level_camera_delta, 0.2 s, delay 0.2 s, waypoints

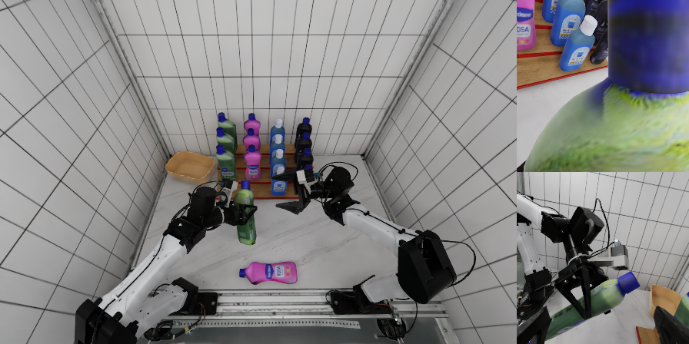R 62 552 383, -99 -7 -8, -7 -17 98, 92. L -49 646 378, 70 47 54, 71 -52 -47, 80. Camera 889, 0 76 64, 100 1 0

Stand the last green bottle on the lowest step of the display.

R487524490481483488501 L510444489527521492485
